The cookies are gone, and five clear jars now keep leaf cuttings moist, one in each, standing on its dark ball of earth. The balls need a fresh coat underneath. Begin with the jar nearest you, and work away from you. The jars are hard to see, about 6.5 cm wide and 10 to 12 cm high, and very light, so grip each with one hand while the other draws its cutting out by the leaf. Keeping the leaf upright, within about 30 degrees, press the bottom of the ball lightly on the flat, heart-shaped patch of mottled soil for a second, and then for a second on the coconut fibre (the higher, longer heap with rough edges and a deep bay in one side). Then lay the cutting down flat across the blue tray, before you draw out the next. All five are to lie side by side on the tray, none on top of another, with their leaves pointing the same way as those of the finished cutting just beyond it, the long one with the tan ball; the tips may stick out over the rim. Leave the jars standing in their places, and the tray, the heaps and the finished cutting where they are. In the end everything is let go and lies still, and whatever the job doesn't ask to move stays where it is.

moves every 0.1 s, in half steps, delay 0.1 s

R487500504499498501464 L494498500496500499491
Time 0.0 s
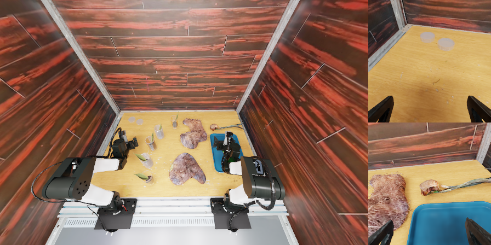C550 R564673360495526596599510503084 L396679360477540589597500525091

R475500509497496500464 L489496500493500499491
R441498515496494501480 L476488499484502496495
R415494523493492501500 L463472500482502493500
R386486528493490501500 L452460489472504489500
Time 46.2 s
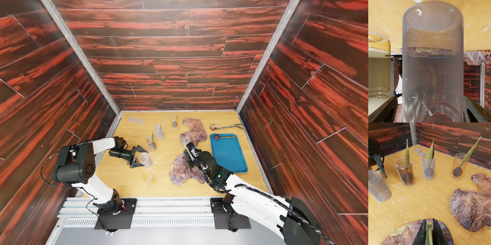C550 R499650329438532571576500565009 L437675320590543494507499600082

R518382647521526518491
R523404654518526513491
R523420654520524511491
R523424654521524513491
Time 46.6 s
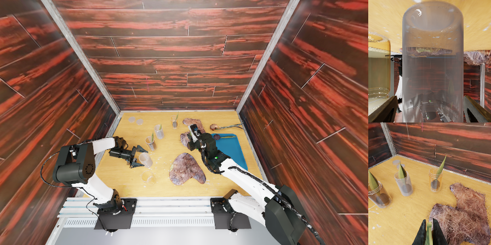C550 R505645353452534581586501551009 L437675320590543494507499600082

R518430636524518513491
R512428619528514514491
R504424585531506514491
R496420564531502514491
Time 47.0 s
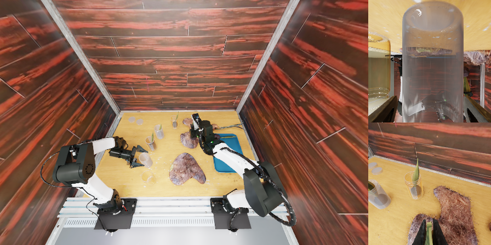C550 R511648372462538584591501541009 L437675320590543494507499600082

R489416540531498514491
R486414528533498512491
R486414523533496512491
R487416521531498514491
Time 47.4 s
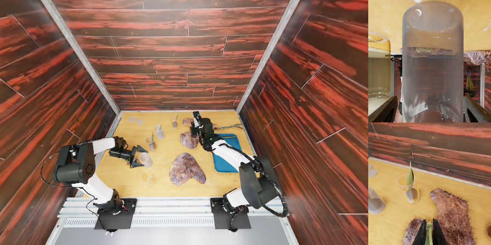C550 R511648373462537585591501541009 L437675320590543494507499600082

R487418521531498514491
R487420521530498512491
R489424520528498511491
R490436516524498510491
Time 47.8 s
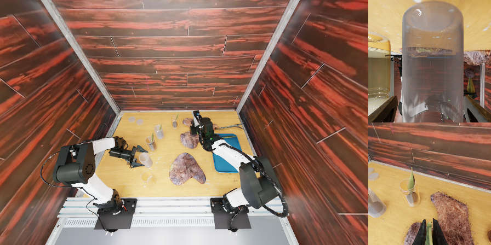C550 R510644375460532586591501541009 L437675320590543494507499600082

R493454510520500508491
R497470506514500506491
R499482504509500503491
R499492501
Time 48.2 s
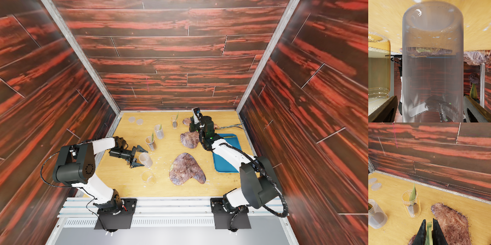C550 R509638376459523588591500542009 L437675320590543494507499600082

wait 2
R501504499
R501504499
R501504499
R501504499
R501504499
R500504500
R500504500
R500504500
R500504500
R500504500
hold
R500510500 L494500500
R501516501 L489498500
R504534504 L472494500
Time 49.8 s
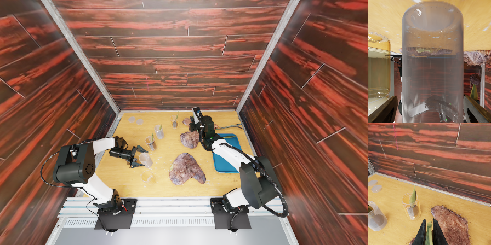C550 R509638376459523588591500542009 L437675320590543494507499600082

R507550504 L458488500
R510570501496500499491 L439486499
R510578499491500497491 L433484494
R507568496491498497491 L435484498500506503500
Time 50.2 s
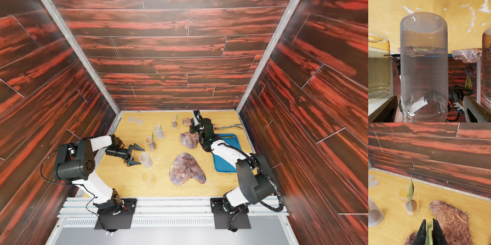C550 R510648377460528587591500541009 L429674324591542497504497600082

R504556493489498497491 L441484503500506503500
R504540493491498497491 L452486529501506501500
R506534491491500497491 L462488550501502501500
R506534491491500497491 L477490578499498501500
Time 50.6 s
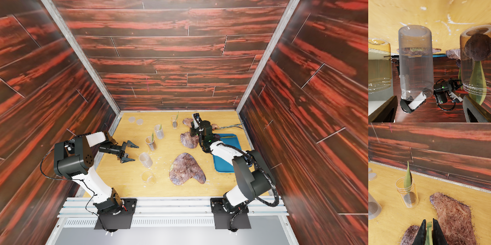C550 R510652376460530587591501542009 L420672332590543499504493600082

R506532491491500497491 L485490595497494500500
R506532491491500497491 L499492595491492497500
R506532491491500497491 L513494586489490494500
R506532491491500497491 L532498556483492494500
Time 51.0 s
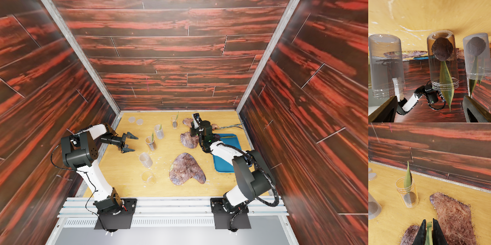C550 R510652376460530587591501542009 L418671347590544502502490599082

R506532491491500497491 L540502536482492496500
R504530493491500497491 L541506518483492497500
R504530493491500497491 L535510510487492499500
R501516496496500499491 L523510505490492499500
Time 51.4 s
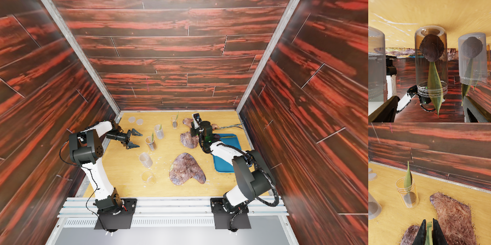C550 R511652376460530587591501542009 L425672351590543500501497600082

R501502499501500501491 L513506501493494499500
R500472500510500504491 L506498503
R501442501518500510491 L504496501
R520418503517508517491 L504496499
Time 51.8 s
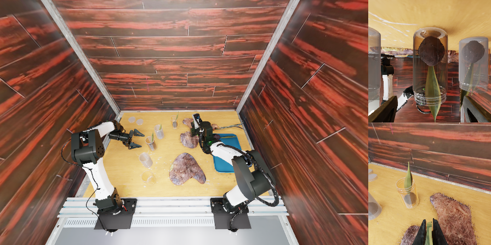C550 R511652376460528587591501542009 L426673352590543501499500600082

R538390504514518525491 L504494499
R575386506499534538491 L503494497
R603390512485548550491 L503494497
R633422513468560558491 L501494499
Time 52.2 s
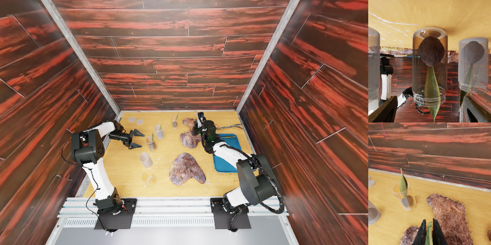C550 R520646377467529590594512531009 L426673352590543501498501600082

R650456510457568564491 L501492499
R660500494445572567491 L500492500
R661526482440572570491 L500494500
R658538468440572570491
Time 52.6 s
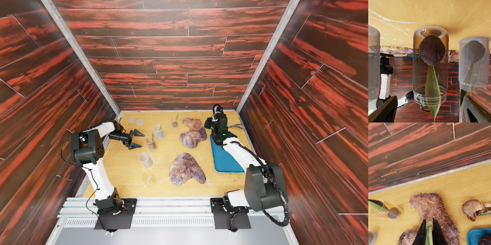C550 R546647378491547587590541488009 L426673351590543502498500600082

R650544459440572570491
R637556449440568570491
R625570441437566570491
R607580434438564568491
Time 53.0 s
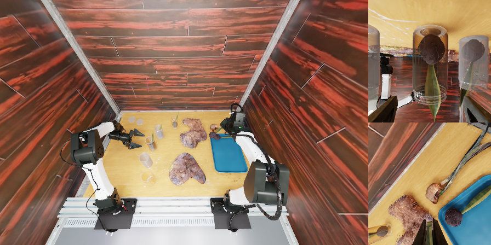C550 R574658371504573569560553441009 L426672351590543502498500600082

R589580436443560564491
R556584446450552557491
R535586459458546551491
R511578477468538541491
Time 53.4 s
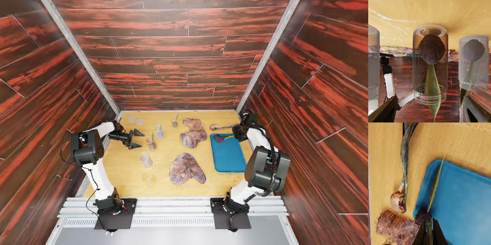C550 R589676361498590543523542412009 L426672351590543502498500600082

R500568492476532533491
R494540506487524521491
R497518514494518514491
R500496517501512507491
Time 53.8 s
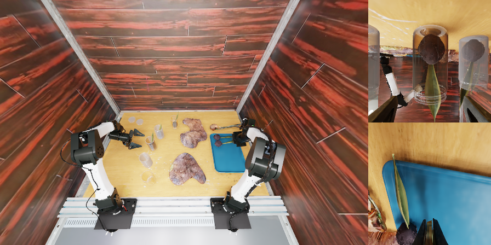C550 R589690357489595529506530405009 L426672351590543502498500600082

R502484518504508504491
R503478520507506501491
R503476520507504501491
R504476518506504500491
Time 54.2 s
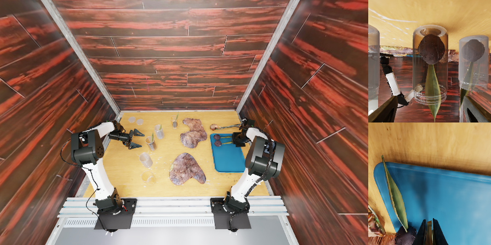C550 R588690357489595529504530405009 L426672351590543502498500600082

R504476518506504500491
R503480514
R500490506
R497498500
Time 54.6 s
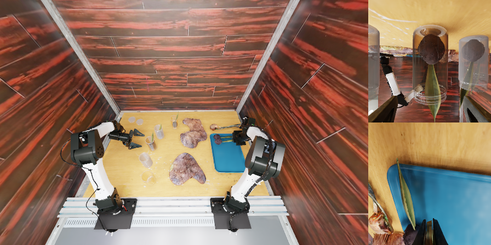C550 R589688360490594532502532405009 L426672351590543502498500600082

R499498499
hold
hold
R499502499
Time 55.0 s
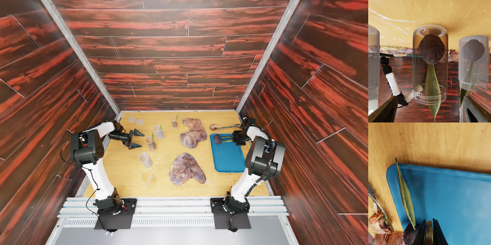C550 R589688359490594531502532405009 L426672351590543502498500600083

R497506497
R496516496
R494524494
R494532492
R496536490
R497528494
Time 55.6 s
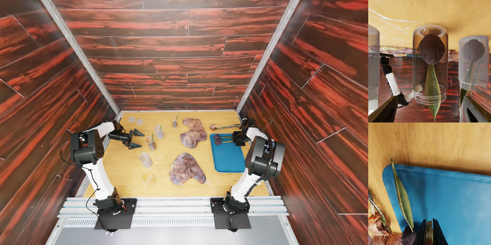C550 R589690358490594532501532405009 L426672351590543502498500600083

R499524496
R499518496500498500527
R497518494500498500527
R497506489497498500521
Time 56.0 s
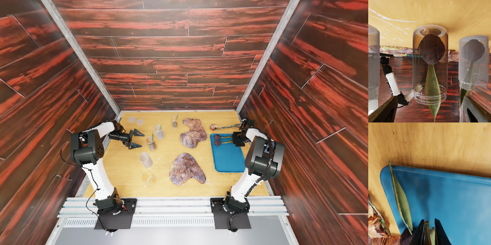C550 R589690359489594533501533406035 L426672351590543502498500600083

R500496483
R504470476
R505446469
R498424479504492493500
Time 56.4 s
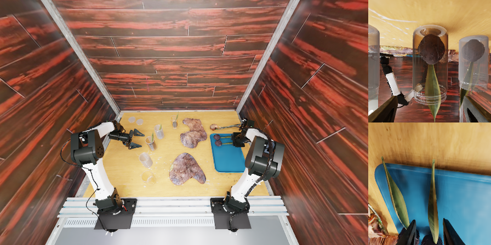C550 R588689356488595530501530405035 L426672351590543502498500600083

R494406492510484487500
R468420519518468479500
R444440537520456472500
R409466559524440462500
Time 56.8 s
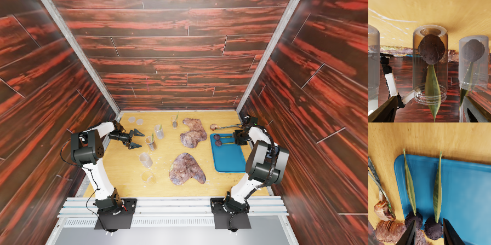C550 R584680358489593535512536407035 L426672351590543502498500600083

R396474574531434454500
R389474582541432450518
R388472580546432450518
R383462573550436451510
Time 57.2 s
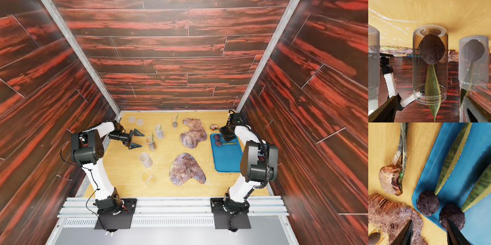C550 R563680368491590543550541424052 L426672351590543502498500600083

R379452572553438451500
R373444560555442456500
R370440552558444458500
R369438539559448463500
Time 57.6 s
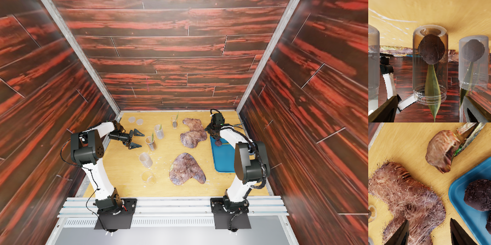C550 R539677376488581557579542456053 L426672351590543502498500600083

R367434529559452466500
R364426518561454470500
R361422510562456474500
R363426497562460477500
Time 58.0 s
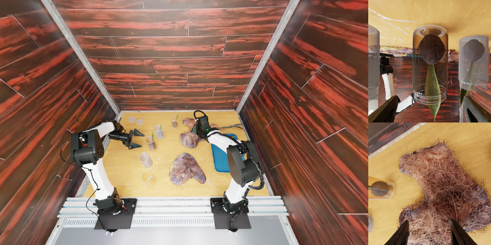C550 R515674376480570569592537490053 L426672351590543502498500600083

R364428487562462480500
R367432473562464485500
R368438463562466488500
R374442449561468492500
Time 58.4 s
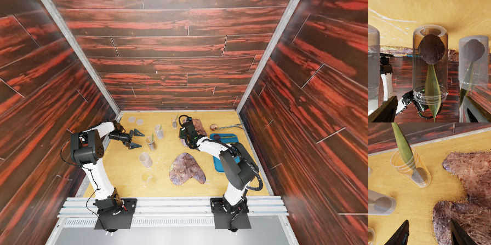C550 R490669369467555576594528521053 L426672351590543502498500600083

R376442440559470494500
R385444429558474498500
R390448420557476500500
R403452416554478502500
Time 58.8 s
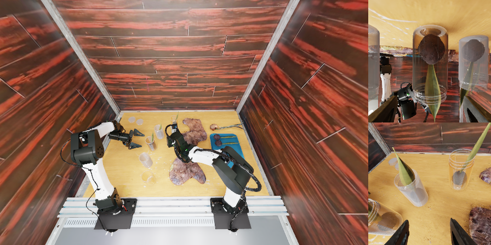C550 R467664353450536578586517548053 L426672351590543502498500600083

R412452416550480504500
R427454443544488507500
R437456467537492508500
R455466500527500507500
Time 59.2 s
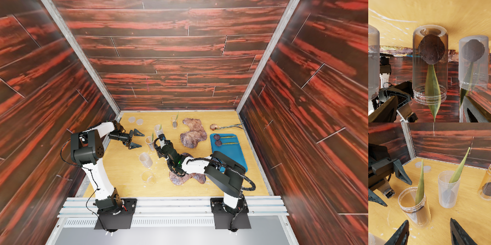C550 R454662342440525576580509560053 L426672351590543502498500600083

R463466523521502507500
R472462529517504508500
R480466526514504508500
R489474517510504507500
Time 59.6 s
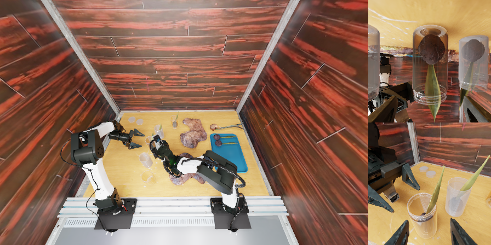C550 R449661344439520577579506561053 L426672351590543502498500600083

R496478513510504507500
R499478510509504506500
R499478510509504506500
R500478508509504506500
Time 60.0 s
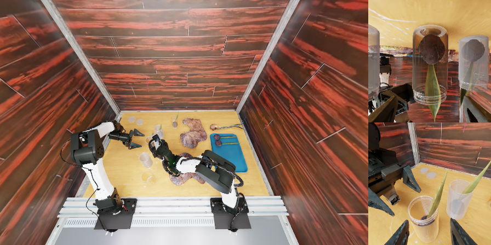C550 R448660344439520577579506561053 L426672351590543502498500600083

R500478508509504506500
R500482508507504504500
R501486507504504504500
R501492504
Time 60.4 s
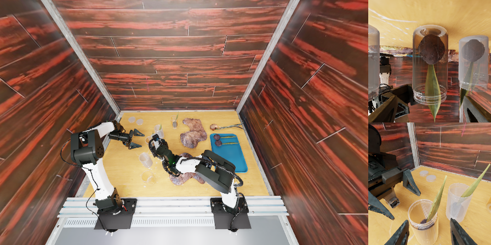C550 R448658345440516578580506560053 L426672351590543502498500600083

hold
hold
hold
hold
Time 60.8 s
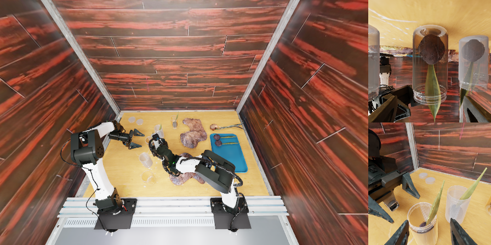C550 R448658346440515579580506559053 L426672352590543502498500600083

R496504504 L500502506500498500500
R493506510 L503502511503496500500
R485508524 L513506518503494500500
R478512534 L526510522503494500500
R471514544 L545510514
R465520547 L559508508
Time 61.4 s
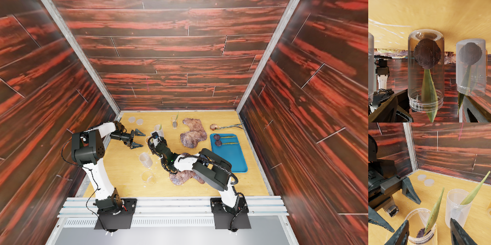C550 R445658351442514580582507557053 L429676353590544502497500600083

R468522538499494496500 L559498499503498497500
R471524530497494494500 L551484500506500497500
R480522514496494493500 L533474504507498496500
R486518506496494493500 L518474504507498496500
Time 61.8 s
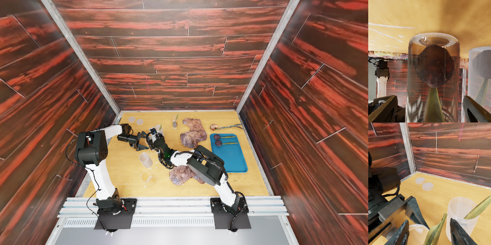C550 R441659358442513581582507557053 L438679351590544499500502600083

R493514499497494494460 L509476503506496497474
R494514497497494494460 L504474504506498497474
R496514496496496496464 L504474504506498497485
R496514496496496496485 L504472504506498497493
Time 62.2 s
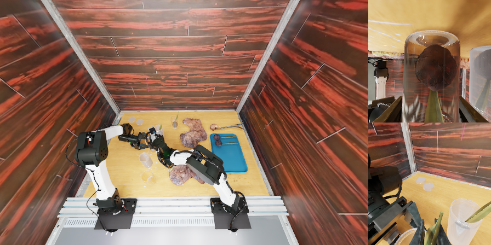C550 R440659358441513580581507558010 L438679351590544500499503600065

R497516497496496496491 L504472504506498497493
R497514497496496496491 L504474504506498497493
R497516497496498496491 L504478501506500497490
R499520496496498496491 L506482500
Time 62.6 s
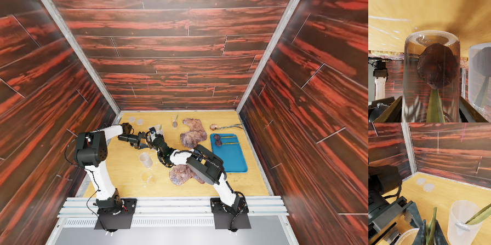C550 R440658359441512580581507558009 L438678352589546501498501600064

R500522494496498493491 L506484500
R500510494496496493491 L506486500501500493490
R497498494496494493491 L506486500501500493490
R494468494496490490491 L506486500500500494490
R491438494494486489491 L506486500
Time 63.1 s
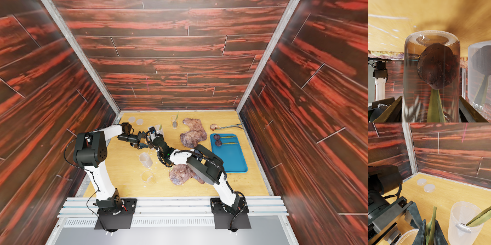C550 R439658359440514579580507560009 L438678352589546501498501600064

R491400494496482487491 L506488500
R490368493499478490491 L500494503
R490342490501476496491 L496508504
R491320492504476499491 L492522503499500507490
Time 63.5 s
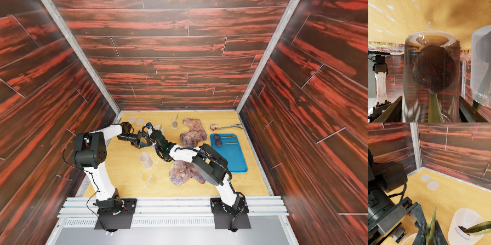C550 R437650359434525571574503567009 L440673351592539502498500600064

R499308490509478503491 L490526501499500510490
R507308487510480504491 L490526501499500510490
R535340470510482504491 L492526500499502510490
R558370458509486503491 L493524501500502508490
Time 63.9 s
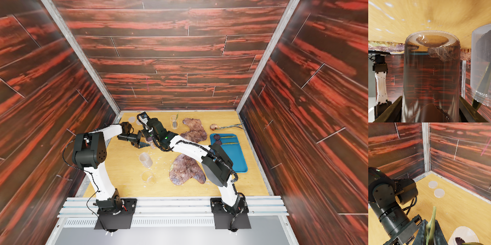C550 R435631359428527563566502575009 L440673351591541502498500600064

R594414441509490506491 L496520501499500507490
R617444430510494507491 L497516500
R634478424510498510491 L499510501
R631476427516500515491 L499506499
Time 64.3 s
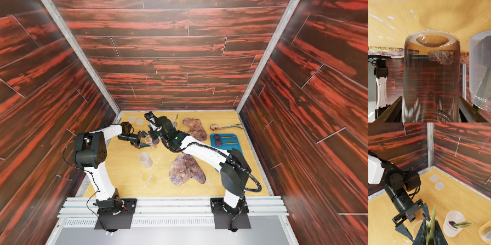C550 R452633348427536559563501578009 L439675352590544502499498600064

R627468431519500521491 L500504497496500499520
R624458434523500525491 L501502496496500499520
R622454435524500527491 L503500497497500497514
R621460434526500525491 L501498499
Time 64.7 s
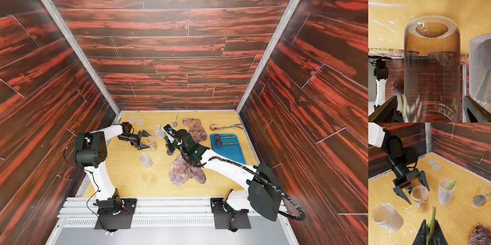C550 R474642336428537558563503577009 L439676352590544501499499600083

R608472441524500524491 L500496497
R596484445524498521491 L500496497
R566502464520498517491 L501496499
R544514476517498514491 L501496499
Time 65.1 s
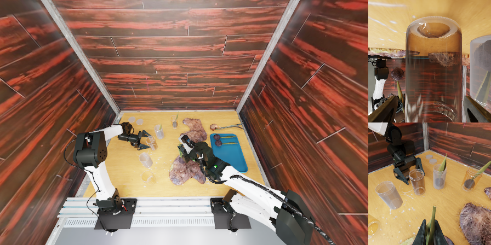C550 R493651325427534559564504577009 L439676351590544501499500600083

R518524490511498508491
R506528497507498504491
R501518501504500501491
R500516503501500499491
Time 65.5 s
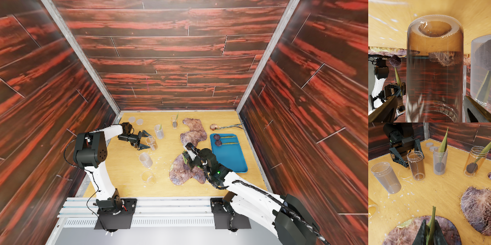C550 R495660323427539557563505578009 L440676351590543501499501600083

R507520499499502496491
R510526496496502493491
R513526496494502492491
R513524496496502493491
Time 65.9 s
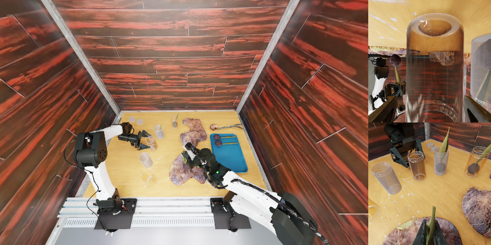C550 R495660324427538556563505578009 L440676351590543501499500600083

R513524496496502493491
R513524496496502493491
R513524496496502493491
R513524496496504493491
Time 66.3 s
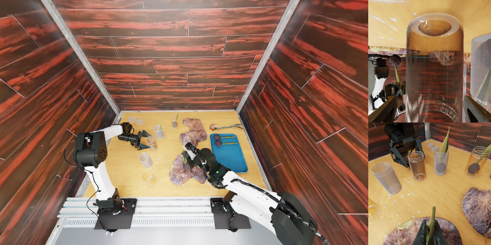C550 R495660324427538556562505578009 L440676351590543501499500600083

R511524494496504493491
R511524494496502493491
R510524496496502493491
R510524496494502492491
R508524494494502492491
R508524494496502493491
R510522496496502493491
R510522496496502493491
R508524494496502493491
R510524496494502492491
R508518497497502494491
R507514499
R506492500506502500491
R503472503513502507491
R504436504523504517491
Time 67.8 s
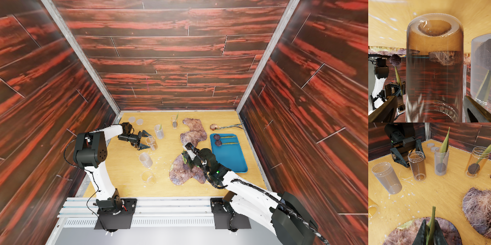C550 R495660323426538556562505578009 L440676351590543501499500600083

R506400508531504525491
R513368535536512527491
R517340559538518529491
R524332604534526525491
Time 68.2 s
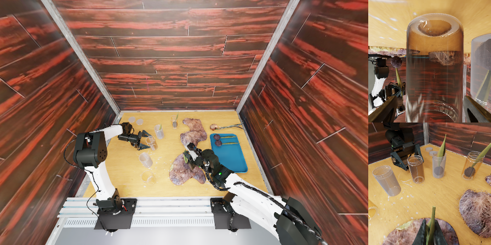C550 R498655326428533561565503576009 L440676351590543501499500600083

R525330634531532522491
R531356660524538515491
R534384665520540511491
R538408669517540508491
